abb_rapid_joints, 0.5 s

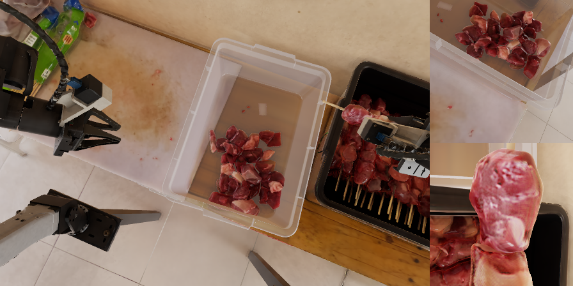R joints -1 93 93 -56 -24 -92, 409 -248 258, 52 40 -76, 82 2 57, 30. L joints 12 67 67 -82 50 59, 210 221 249, 25 -74 -63, -82 -51 27, 27. Camera 148 -7 742, 23 9 -97, 38 -93 0
T_ROB_R: MoveAbsJ [-1.2,93.4,92.8,-55.6,-24.3,-92.4], vmax, fine, tool0;
T_ROB_R: g_MoveTo 30.1;
T_ROB_L: MoveAbsJ [11.5,66.8,67.2,-82.1,50.4,58.8], vmax, fine, tool0;
T_ROB_L: g_MoveTo 27.0;

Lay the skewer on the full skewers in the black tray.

T_ROB_R: MoveAbsJ [-18.2,109.6,108.7,-69.5,-27.6,-100.4], vmax, fine, tool0;
T_ROB_R: g_MoveTo 26.0;
T_ROB_L: g_MoveTo 27.8;
